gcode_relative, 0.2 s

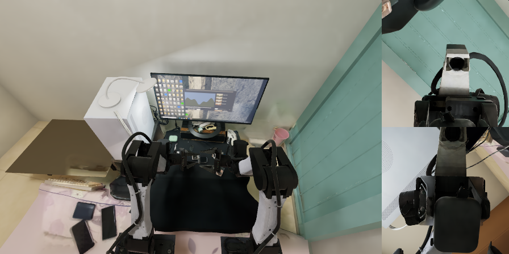R 362 -12 191, 15 98 -16, -70 -1 -71, 65. L 382 11 158, 18 -97 -18, 73 1 69, 36. Camera -41 24 930, 63 3 -78, 3 -100 -1

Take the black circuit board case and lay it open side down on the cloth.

T1 G91 G1 X0.2 Y4.6 Z0.2 A-0.3 B-0.1 C0.1 S66.2
T2 G91 G1 X0.3 Y0.1 Z-0.2 A0.0 B0.0 C0.0 S30.9
